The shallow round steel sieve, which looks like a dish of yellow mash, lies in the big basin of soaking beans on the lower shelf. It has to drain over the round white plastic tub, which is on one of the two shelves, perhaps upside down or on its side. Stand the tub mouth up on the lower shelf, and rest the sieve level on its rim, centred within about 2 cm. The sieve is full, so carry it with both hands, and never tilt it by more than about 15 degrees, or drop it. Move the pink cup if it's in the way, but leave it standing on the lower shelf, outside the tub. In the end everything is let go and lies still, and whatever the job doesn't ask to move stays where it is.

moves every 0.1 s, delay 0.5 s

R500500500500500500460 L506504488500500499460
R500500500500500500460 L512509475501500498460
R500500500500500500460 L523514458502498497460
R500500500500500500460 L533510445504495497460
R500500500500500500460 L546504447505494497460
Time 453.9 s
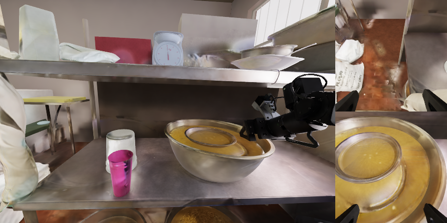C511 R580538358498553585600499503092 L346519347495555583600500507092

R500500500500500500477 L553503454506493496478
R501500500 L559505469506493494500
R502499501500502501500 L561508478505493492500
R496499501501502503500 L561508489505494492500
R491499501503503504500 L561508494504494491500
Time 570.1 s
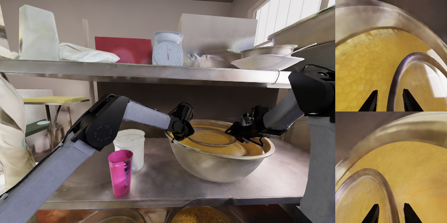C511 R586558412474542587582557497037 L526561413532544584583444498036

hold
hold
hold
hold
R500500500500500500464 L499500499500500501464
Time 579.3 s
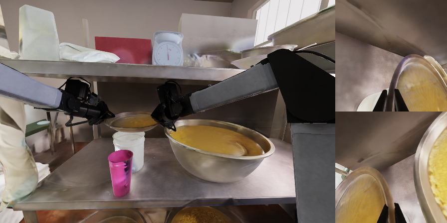C511 R489536395475537589581559498009 L431535398538536585577436492011

R487520494497499495492 L486521496499498509490
R489520494497499495492 L488522496498498509490
R489520494497499495492 L489522496498498509490
R490521495497499495492 L489522496498497509490
R490520495497499495492 L489522496498497509490
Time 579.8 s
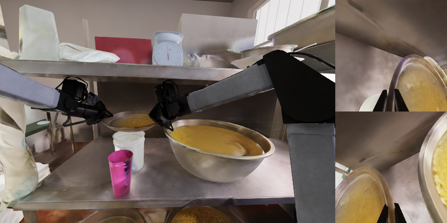C511 R487535395475536590580559498009 L429534398539534586576436491011

R491519495497499496492 L491519497498498509490
R495513496498500496492 L494513498499499509490
R499507497499500496492 L498508499500499507490
R500504498500499495492 L499506499500500506490
R501503499500499495492 L500506499500500504490
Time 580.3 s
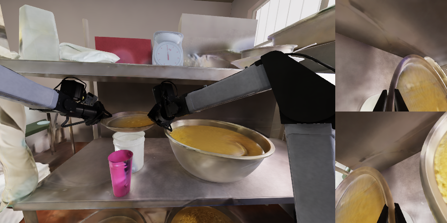C511 R486537395475538589581559498009 L428536397538535586576436493011

R502502499500499495492 L501505500499501503490
R502502499500499496492 L501505500
R502502500500499496492 L501504499
R502502499500499496492 L501504499
R502502499500499496492 L501504499
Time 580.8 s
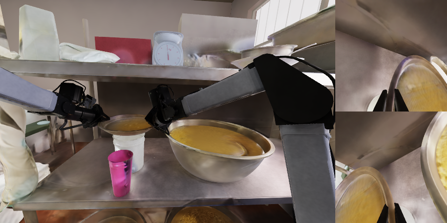C511 R484539394475539589580560496009 L426538397534537586580440494011

R502502500500499496492 L501504499
R501502500500499496492 L501504499
R501501500500499497492 L500504499
L500504499
L500504499
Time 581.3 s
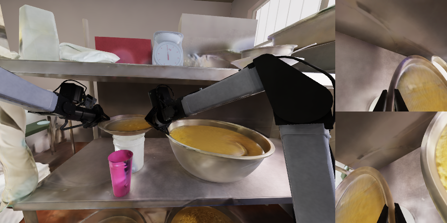C511 R484540394476539589581559496009 L426538397534537587581441493011

L500503499
L500504499
R501503499499499499492 L500506498497500499490
R501506498497499500492 L500509497496500499490
R501507498497499500492 L500510497495500499490
